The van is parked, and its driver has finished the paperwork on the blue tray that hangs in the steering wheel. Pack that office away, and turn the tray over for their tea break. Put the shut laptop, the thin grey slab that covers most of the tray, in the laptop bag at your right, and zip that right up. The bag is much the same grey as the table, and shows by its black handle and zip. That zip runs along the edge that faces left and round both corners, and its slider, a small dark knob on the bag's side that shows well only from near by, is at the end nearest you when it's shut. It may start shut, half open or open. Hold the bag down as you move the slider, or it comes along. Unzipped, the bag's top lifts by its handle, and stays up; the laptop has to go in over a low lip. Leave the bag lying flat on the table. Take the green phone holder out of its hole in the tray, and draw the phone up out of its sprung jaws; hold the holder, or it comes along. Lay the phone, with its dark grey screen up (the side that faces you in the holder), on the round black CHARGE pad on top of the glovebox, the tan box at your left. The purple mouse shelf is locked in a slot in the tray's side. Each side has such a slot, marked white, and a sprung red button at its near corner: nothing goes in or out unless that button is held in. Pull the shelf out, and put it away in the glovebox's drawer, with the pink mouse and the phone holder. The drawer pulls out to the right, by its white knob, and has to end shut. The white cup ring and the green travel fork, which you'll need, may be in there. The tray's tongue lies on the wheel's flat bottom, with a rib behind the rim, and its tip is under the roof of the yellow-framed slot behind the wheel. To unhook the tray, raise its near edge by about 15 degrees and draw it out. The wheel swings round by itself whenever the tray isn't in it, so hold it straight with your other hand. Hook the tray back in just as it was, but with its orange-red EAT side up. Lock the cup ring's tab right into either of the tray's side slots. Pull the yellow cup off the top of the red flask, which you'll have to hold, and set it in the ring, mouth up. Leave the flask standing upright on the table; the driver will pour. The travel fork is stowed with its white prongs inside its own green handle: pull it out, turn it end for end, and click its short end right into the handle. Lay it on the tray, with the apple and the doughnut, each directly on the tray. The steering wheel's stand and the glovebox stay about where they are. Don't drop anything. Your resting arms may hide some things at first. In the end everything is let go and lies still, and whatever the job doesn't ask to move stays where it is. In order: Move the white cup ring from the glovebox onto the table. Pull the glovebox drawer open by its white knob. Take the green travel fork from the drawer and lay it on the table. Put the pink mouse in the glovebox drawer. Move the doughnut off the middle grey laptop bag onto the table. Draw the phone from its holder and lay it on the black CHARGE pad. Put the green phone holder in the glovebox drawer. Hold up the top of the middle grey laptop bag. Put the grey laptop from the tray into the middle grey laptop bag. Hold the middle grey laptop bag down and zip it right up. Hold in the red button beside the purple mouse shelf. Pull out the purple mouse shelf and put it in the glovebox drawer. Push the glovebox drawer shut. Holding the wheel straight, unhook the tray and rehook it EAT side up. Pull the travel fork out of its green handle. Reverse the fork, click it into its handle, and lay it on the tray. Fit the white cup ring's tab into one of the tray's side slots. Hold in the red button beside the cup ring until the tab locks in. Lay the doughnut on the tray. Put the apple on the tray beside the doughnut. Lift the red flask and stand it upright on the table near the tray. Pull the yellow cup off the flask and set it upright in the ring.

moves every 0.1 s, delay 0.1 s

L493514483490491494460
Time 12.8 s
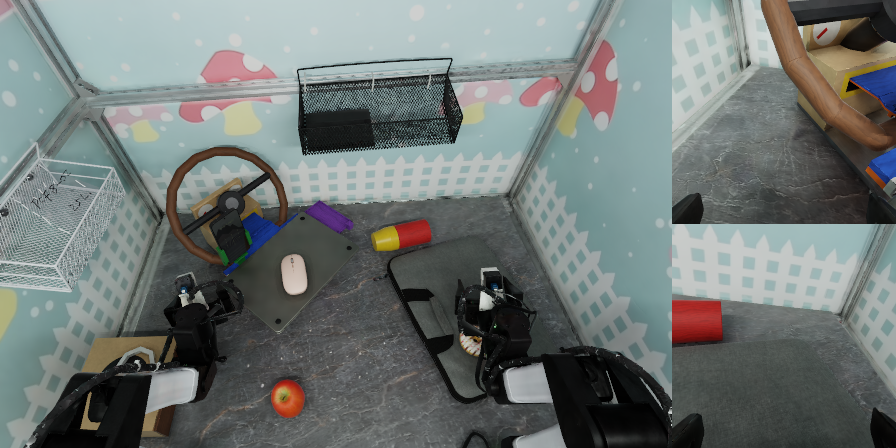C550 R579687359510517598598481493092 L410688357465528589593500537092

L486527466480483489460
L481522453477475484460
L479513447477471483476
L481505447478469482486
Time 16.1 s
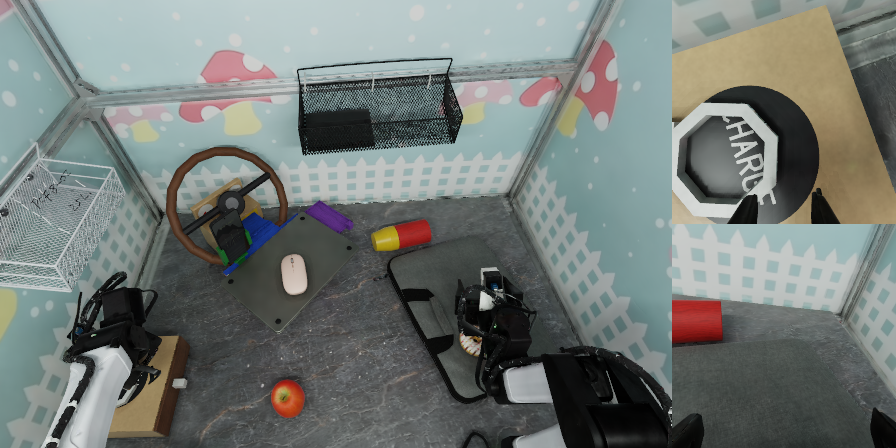C550 R579687359510517598598481493092 L383688313453587513530502596030

L491510502502503501500
L496505507503503501500
L498498509504503501500
L499497509503503501500
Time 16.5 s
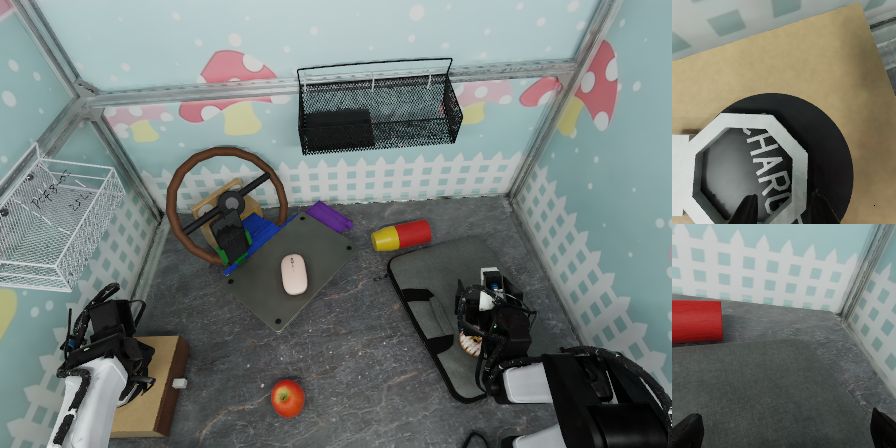C550 R579687359510517598598481493092 L380691310453587513529502596030

L499498507503502501500
L499498507503502501500
L499498506
L500499503
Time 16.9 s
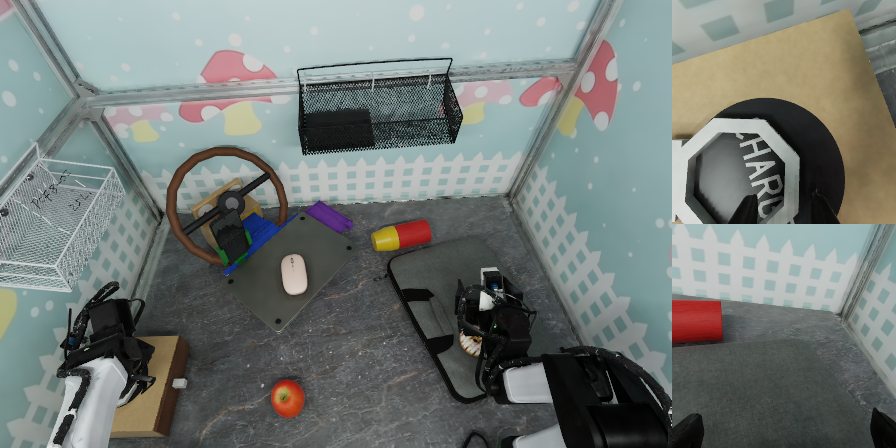C550 R579687359510517598598481493092 L380691312453587515531501595030

hold
hold
hold
hold
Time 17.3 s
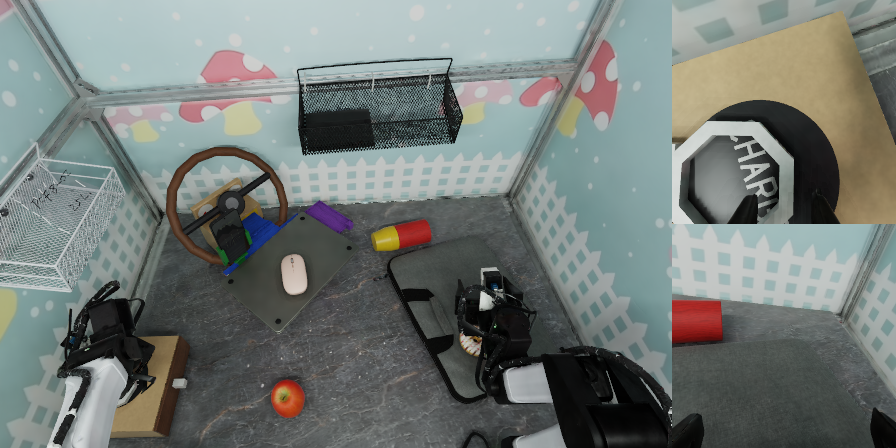C550 R579687359510517598598481493092 L380691312453587515531500595030

hold
L497502503501500501500
L494506506502501501500
L492511505500500500500
L492515502
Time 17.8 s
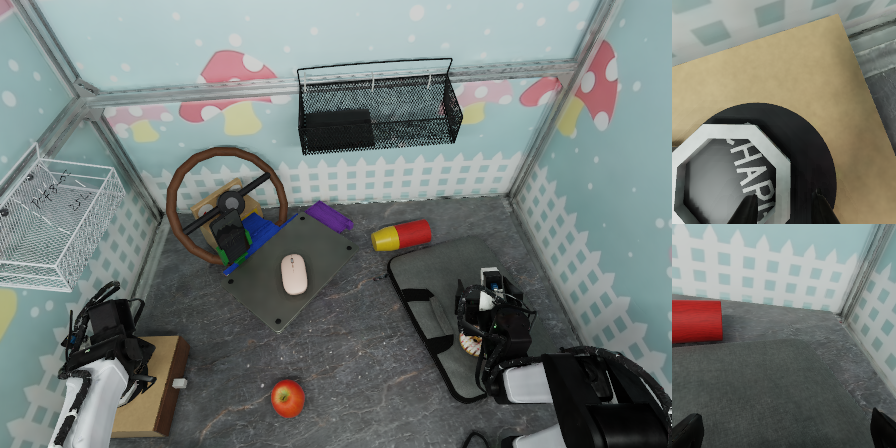C550 R579687359510517598598481493092 L379691313452586517532499595030

L494512500
L497507500
L497502501
L498502501
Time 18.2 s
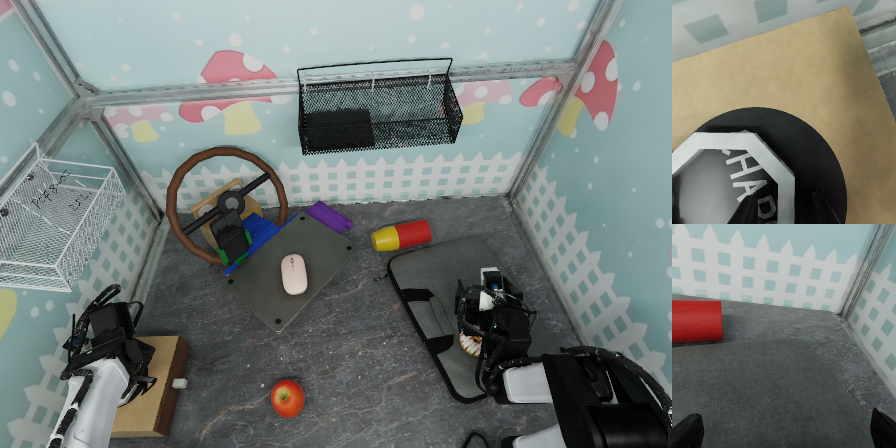C550 R579687359510517598598481493092 L378694313452586516532500595030

L498502501
L498502500
L499502500
hold
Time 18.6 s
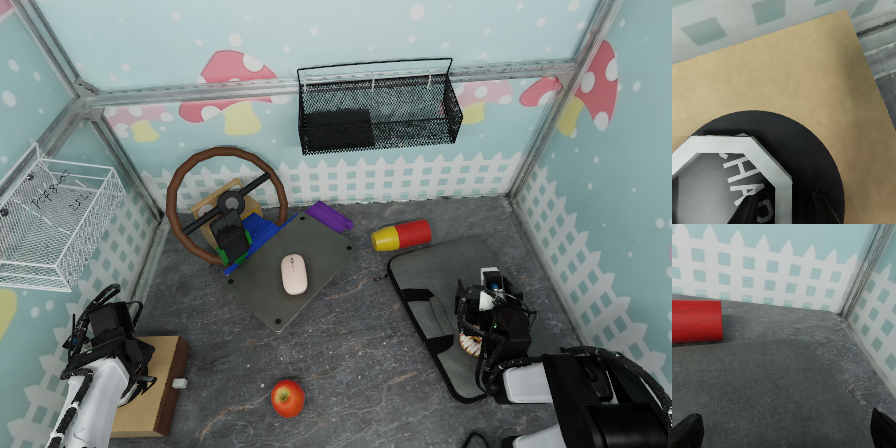C550 R579687359510517598598481493092 L378695313452586516532499595030

hold
hold
hold
L500499500499500500469
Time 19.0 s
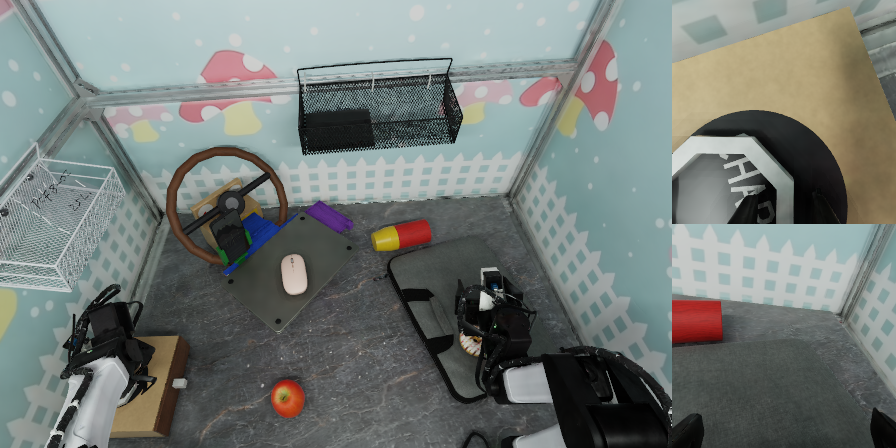C550 R579687359510517598598481493092 L377695313453587516532500595030

L500500500499500500469
L502499496498499499489
L505500492497498498491
L511489489495499497491
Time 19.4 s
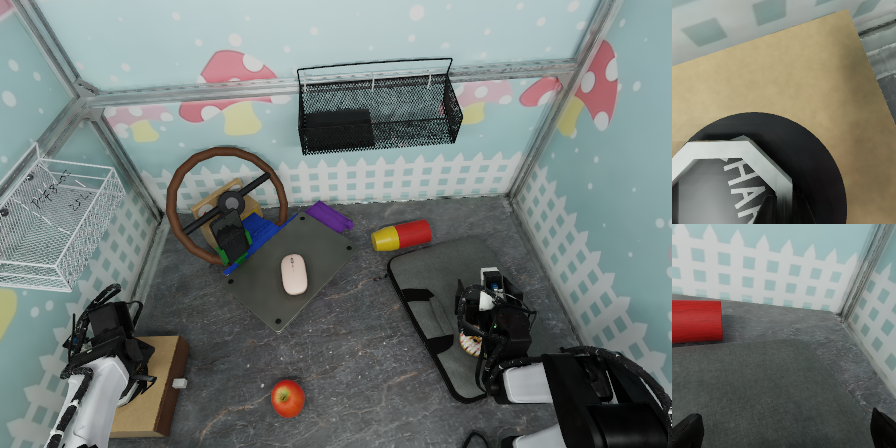C550 R579687359510517598598481493092 L377695313452586516532500595009

L517477485494500496491
L530464488495510498491
L542455493498521499492
L556464494499535500492
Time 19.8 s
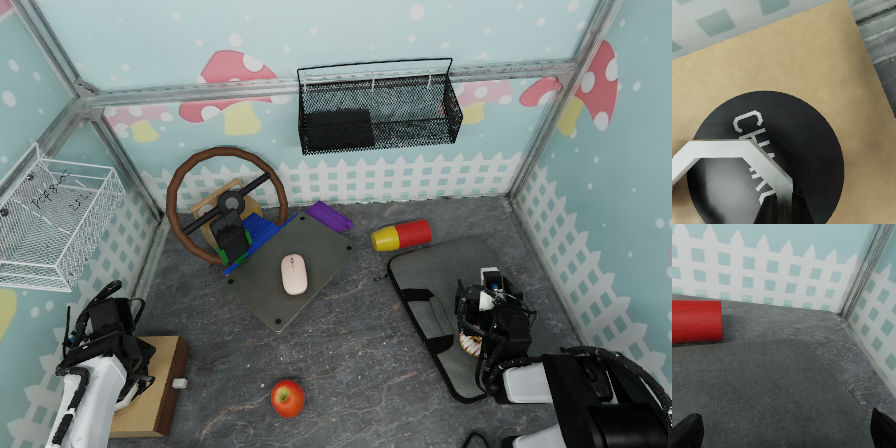C550 R579687359510517598598481493092 L383689311455588515536502593009

L563476492498545500492
L567487490497550500492
L568494488495552500492
L569498489495553500492
